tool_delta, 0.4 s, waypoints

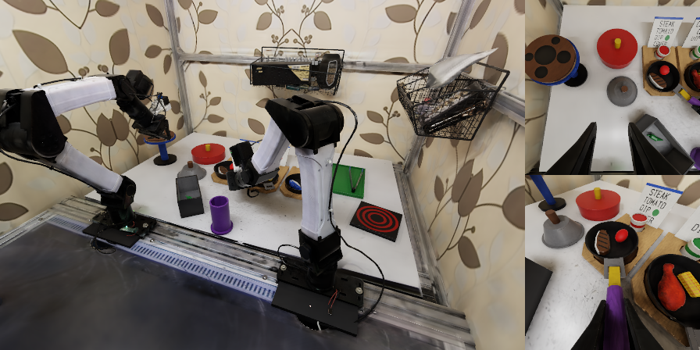R -89 478 745, -29 58 76, 94 1 35, 22. L -362 334 820, 20 82 53, 94 0 -35, 44. Camera 533, 0 52 85, 100 0 0

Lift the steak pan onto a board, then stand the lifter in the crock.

R495502500499499500478 L500499499500500501501
